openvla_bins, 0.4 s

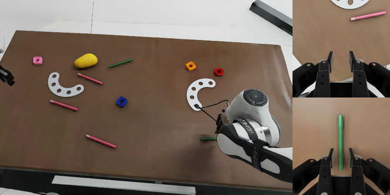R 317 170 920, -1 49 87, 1 87 -49, 33. L -542 -65 819, -1 49 87, 87 44 -23, 34. Camera 929, 1 -48 -87

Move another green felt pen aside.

128 136 142 128 128 128 98 128 128 128 128 128 128 97
